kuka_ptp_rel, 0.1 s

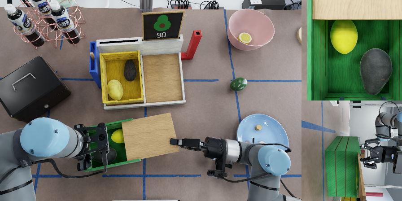R joints 17 -79 97 -154 268 99, 315 -106 87, 16 99 0, 0 0 100, 5. L joints -21 -111 -117 -88 -104 4, 291 190 88, 0 -1 -100, -98 -19 0, 56. Camera 229 -12 786, 33 -2 -95, -1 -100 2

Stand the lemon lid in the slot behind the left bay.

R: PTP_REL {A1 0.53, A2 -1.06, A3 0.01, A4 1.07, A5 -0.38, A6 0.37}
R: GRIP(0.0)
L: PTP_REL {A1 0.00, A2 -0.05, A3 0.02, A4 0.00, A5 0.01, A6 -0.01}
L: GRIP(55.6)
